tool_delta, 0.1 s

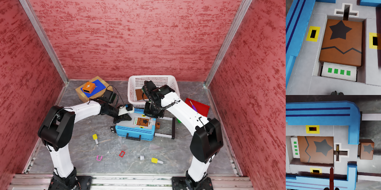R 57 707 442, -12 98 17, 98 15 -16, 3. L -70 788 470, 76 65 0, -1 1 -100, 0. Camera 882, 1 77 64, 100 -1 0

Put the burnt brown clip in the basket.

R528487468517517508497 L475509508496493493500
